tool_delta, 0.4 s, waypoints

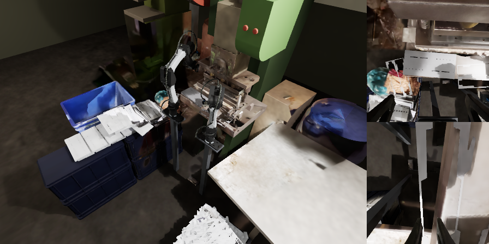R 238 1125 1194, -8 99 10, 67 -2 74, 20. L 78 852 1452, 34 88 33, 71 -1 -70, 93. Camera 1170, 0 71 70, 100 0 0

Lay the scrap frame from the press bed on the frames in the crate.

R501487539502501498499 L500500500
